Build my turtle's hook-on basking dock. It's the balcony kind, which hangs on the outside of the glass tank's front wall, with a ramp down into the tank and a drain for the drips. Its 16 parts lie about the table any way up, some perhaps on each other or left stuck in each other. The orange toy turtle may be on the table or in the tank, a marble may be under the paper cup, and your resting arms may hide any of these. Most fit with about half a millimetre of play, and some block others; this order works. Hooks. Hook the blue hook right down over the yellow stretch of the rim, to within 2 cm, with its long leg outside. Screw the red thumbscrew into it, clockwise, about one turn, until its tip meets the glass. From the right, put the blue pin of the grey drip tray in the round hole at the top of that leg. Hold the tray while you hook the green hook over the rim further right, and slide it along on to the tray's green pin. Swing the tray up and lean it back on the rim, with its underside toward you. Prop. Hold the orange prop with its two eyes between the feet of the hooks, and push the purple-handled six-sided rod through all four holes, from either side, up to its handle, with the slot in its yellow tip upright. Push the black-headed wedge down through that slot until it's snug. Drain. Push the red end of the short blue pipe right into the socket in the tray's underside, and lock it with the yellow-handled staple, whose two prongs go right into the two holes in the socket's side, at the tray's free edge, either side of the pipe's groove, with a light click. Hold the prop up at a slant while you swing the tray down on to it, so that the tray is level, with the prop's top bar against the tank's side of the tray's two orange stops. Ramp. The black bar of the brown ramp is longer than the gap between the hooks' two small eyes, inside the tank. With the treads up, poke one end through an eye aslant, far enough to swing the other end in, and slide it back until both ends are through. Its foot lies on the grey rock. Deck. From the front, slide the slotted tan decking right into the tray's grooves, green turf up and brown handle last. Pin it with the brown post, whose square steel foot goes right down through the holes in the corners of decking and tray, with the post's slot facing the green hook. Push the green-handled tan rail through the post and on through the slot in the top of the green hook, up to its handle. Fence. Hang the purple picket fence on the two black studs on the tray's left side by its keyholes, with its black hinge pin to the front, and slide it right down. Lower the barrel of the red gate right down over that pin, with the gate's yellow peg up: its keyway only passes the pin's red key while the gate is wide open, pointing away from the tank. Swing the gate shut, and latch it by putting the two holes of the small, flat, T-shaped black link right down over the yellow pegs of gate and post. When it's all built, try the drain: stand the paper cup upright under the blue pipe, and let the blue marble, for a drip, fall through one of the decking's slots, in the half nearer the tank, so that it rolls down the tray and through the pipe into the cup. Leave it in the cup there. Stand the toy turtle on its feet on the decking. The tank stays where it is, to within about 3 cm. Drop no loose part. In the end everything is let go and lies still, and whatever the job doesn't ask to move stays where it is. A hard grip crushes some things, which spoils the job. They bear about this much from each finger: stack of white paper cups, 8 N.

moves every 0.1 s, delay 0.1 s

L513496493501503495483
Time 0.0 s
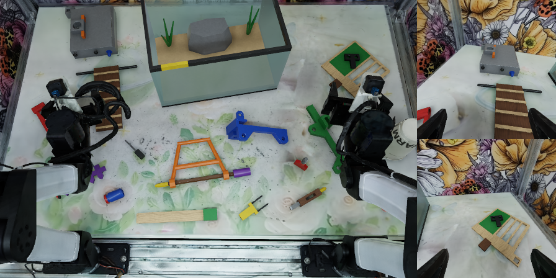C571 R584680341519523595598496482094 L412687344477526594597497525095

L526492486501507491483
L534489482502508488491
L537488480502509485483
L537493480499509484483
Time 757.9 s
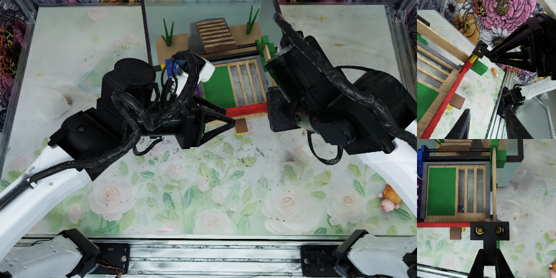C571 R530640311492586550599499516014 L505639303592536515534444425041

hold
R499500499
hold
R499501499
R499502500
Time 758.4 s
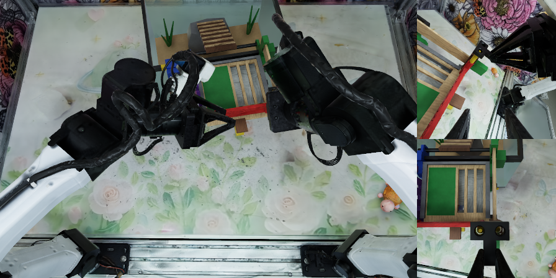C571 R530640311493586550599499516014 L505639303592536515534444425041

R499502500
R499503500
R499504500
R499505500
R499505500
R499504500
R498501501
R498500501
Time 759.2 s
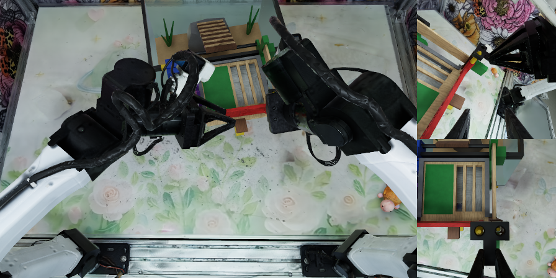C571 R531642311494587549599498516014 L505639303592536515534444425041

R498500501
hold
hold
hold
hold
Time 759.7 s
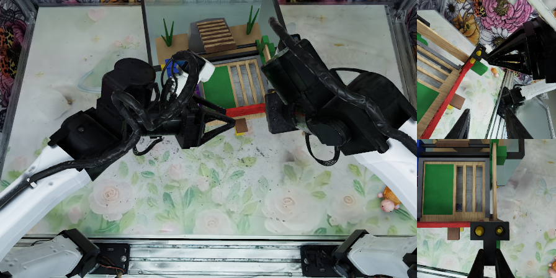C571 R530642311493587549599498516014 L505639303592536515534444425041

hold
hold
hold
hold
hold
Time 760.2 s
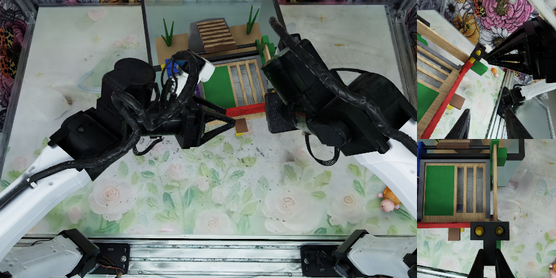C571 R530642311493586550599499516014 L505639303592536515534444425041

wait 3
R499502499
R500503499
R500504499
R499503500
R499503501
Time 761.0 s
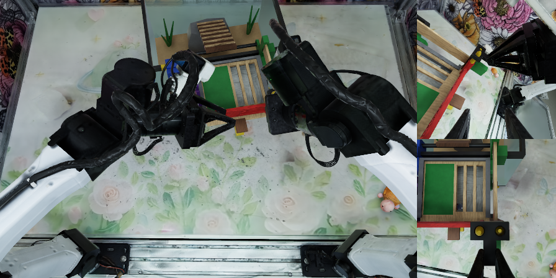C571 R530643311493587550599499517014 L505639303592536515534444425041

R499502500
hold
hold
hold
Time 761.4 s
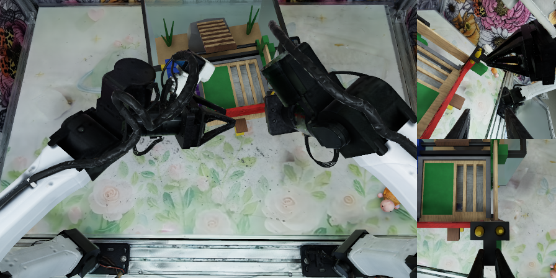C571 R530643311493587550599499517014 L505639303592536515534444425041

R499503500
R499506500
R499506500
R499506501
R499506501
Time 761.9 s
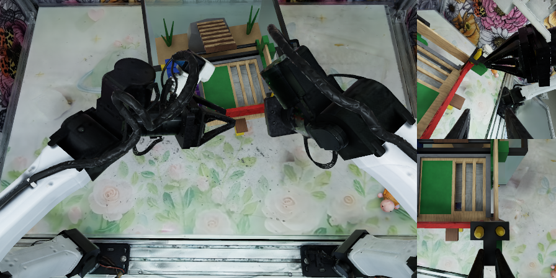C571 R530645311493587549599499517014 L505639303592536515534444425041

R499505501
R499502501
R500502500
R500502500
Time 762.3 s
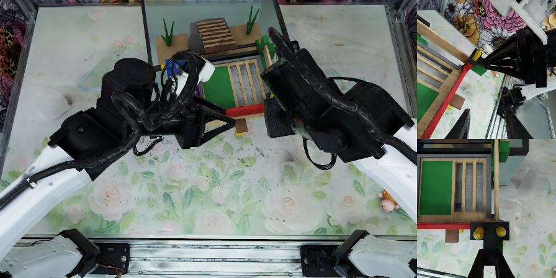C571 R530646311492586550599499517014 L505639303592536515534444425041

R500502500
R500502500
R500502500
R500502500
hold
R500502500
R500502500
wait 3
R500502500500500499524
R500502500500500499524
R500501500500500499519
hold
R501498501
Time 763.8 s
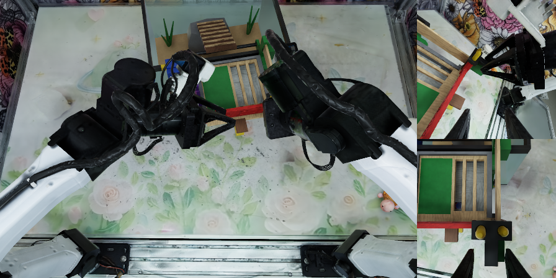C571 R530647311492587550599499517036 L505639303592536515534444425041

R501498501
R501493498
R502487494
R503476488
R506468483
R507476486
R509490490499502498500
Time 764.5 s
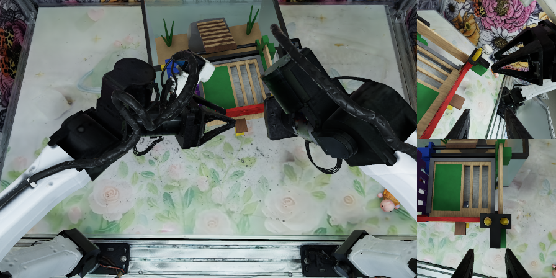C571 R529637307489585552598502518036 L505639303592536515534444425041

R509502495498502496500
R507503497498502497500
R505502498
R504501499
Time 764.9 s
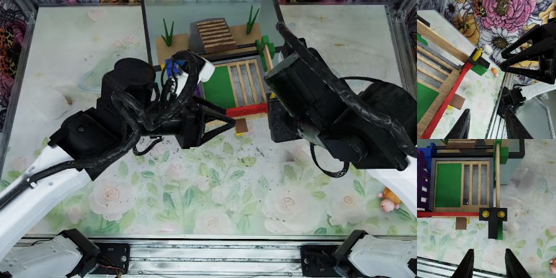C571 R530638306491586550599500517036 L505639303592536515534444425041

R503500500
hold
hold
R500498501
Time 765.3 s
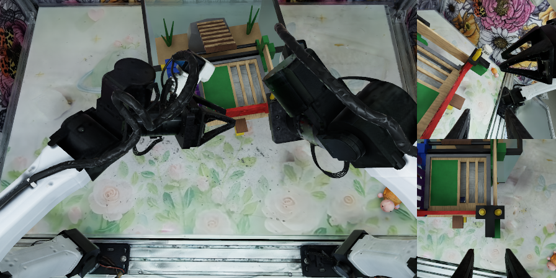C571 R531638306493587549599499516036 L505639303592536515534444425041

R500498501
hold
hold
R515497500501500500474 L496496503499495499500
R530496500500500500474 L491491506497490498500
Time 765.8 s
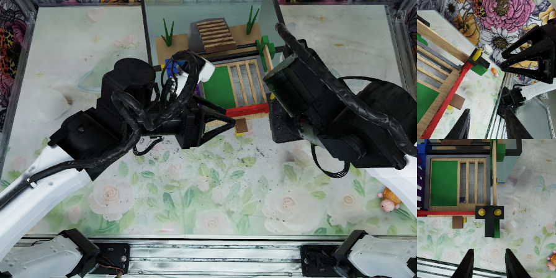C571 R531638306493586550599499516025 L505639303592536515534443425041

R542495499500499500486 L487486508495486497500
R546497497500496501490 L484483511494481495500
R542501496500492502490 L482483514492478494500
R527504497499491502500 L485488513493481496500
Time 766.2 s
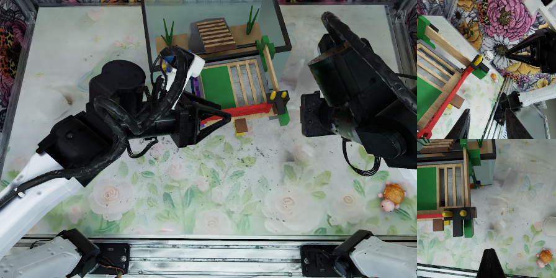C571 R548636307496585552600499510000 L501632304591532525541439432041

R513507504501488506500 L484489515492480494500
R505509510503485510500 L482488517491478493500
R497514516505483515500 L479484518491476490495
R487513521508481519500 L477481518491475488495
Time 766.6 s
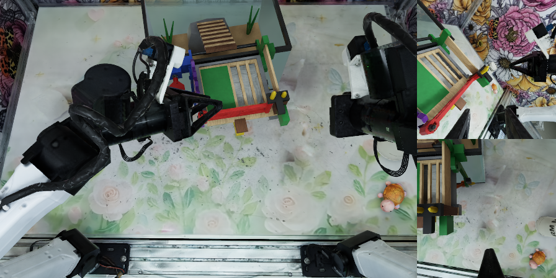C571 R557640309490586551599504512000 L497628307587530539548431445039

R474511525512477521500 L477483519491475486500
R469510528514476523500 L478487519491475485500
R469508530517476523500 L478498520490475484500
R470505530519476523500 L478509520490475483500
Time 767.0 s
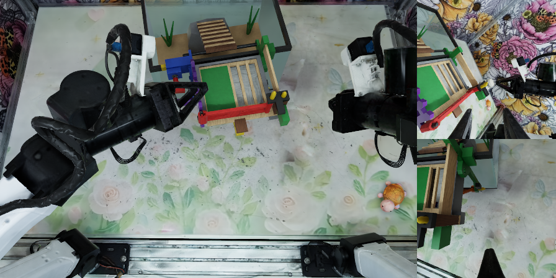C571 R554648316468579552594521526000 L491621310580521555548421461037

R470502529521476522500 L479523520491476482500
R471500529523475521500 L479530519492476481500
R473500529523476519500 L479535519494477480500
R474502528523476518500 L479533519495478478500
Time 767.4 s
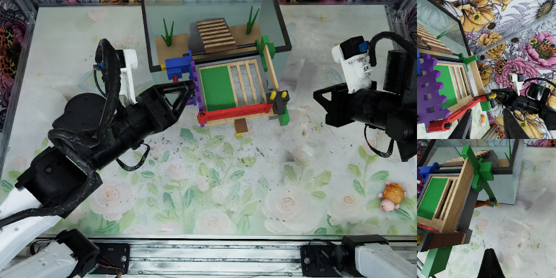C571 R549654324446564555584533544000 L486632314570518569542412480037

R478498520519480514500 L483520515498483482500
R480497518520481513500 L483517514500484481500
R480497518522480513500 L483519513501483479500
R484499513518483511500 L485519511500486483500
